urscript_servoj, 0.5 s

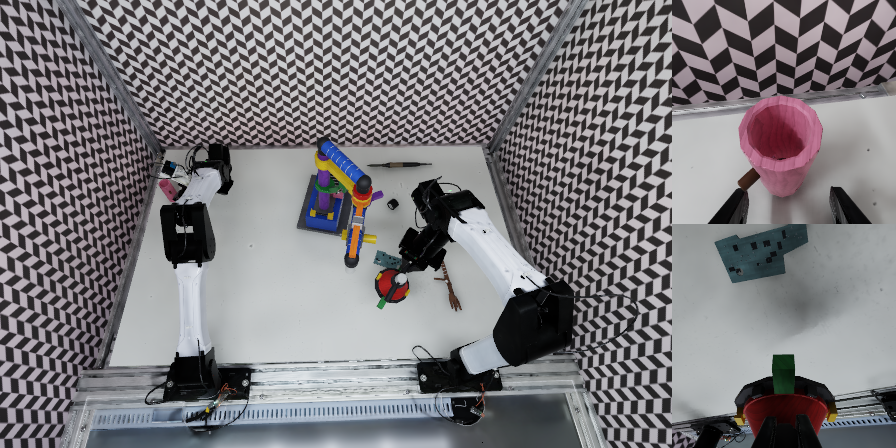R joints 16 88 74 -76 -18 49, 237 -180 146, -11 28 -95, -55 -82 -18, 14. L joints 2 153 127 -47 -59 -72, 545 465 35, 13 86 -50, 99 -14 2, 52. Camera -92 19 943, 49 -3 -87, -3 -100 2
servoj([0.2872, 1.5424, 1.2878, -1.3308, -0.3167, 0.8502]) # right
rq_move(218) # right
servoj([0.0404, 2.6640, 2.2251, -0.8290, -1.0212, -1.2494]) # left
rq_move(115) # left

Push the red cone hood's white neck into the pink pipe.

rq_move(255) # right
servoj([0.0779, 2.6924, 2.2037, -0.7432, -1.0123, -1.1762]) # left
rq_move(114) # left
